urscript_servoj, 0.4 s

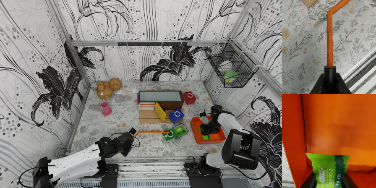R joints -18 80 47 -57 0 -26, 204 -374 62, 1 0 -100, 12 -99 0, 40. L joints -62 47 30 -47 -10 -17, 125 148 92, 38 -29 -88, -66 -75 -4, 17. Camera -146 69 908, 64 -1 -77, -2 -100 0
servoj([-0.3228, 1.4032, 0.8263, -0.9911, -0.0032, -0.4467]) # right
rq_move(141) # right
servoj([-1.0761, 0.8184, 0.5264, -0.8185, -0.1759, -0.3014]) # left
rq_move(208) # left

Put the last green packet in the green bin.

servoj([-0.1331, 1.3464, 0.9128, -1.1421, -0.0092, 0.0700]) # right
rq_move(146) # right
rq_move(255) # left
